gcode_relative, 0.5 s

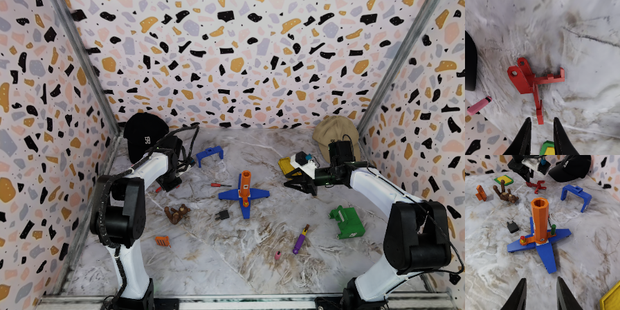R 354 -145 164, 23 84 -49, 97 -25 1, 30. L 412 293 63, 28 23 -93, -71 -61 -36, 22. Camera -139 70 867, 65 -3 -76, -2 -100 3

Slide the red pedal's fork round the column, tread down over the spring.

T2 G91 G1 X-0.2 Y-0.2 Z-0.3 A-0.1 B0.1 C-0.2 S21.0
